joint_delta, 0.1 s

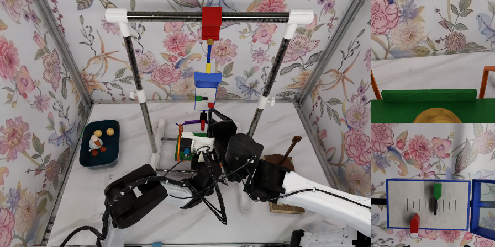R joints 61 75 66 8 47 -90, 295 -20 398, 97 25 -1, 1 1 100, 41. L joints -59 113 52 48 -54 -8, 355 -19 151, 99 -7 -11, -8 -100 -4, 40. Camera -129 59 887, 64 0 -77, -1 -100 0

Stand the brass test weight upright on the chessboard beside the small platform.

R500500500500500500499 L499495502506499501460
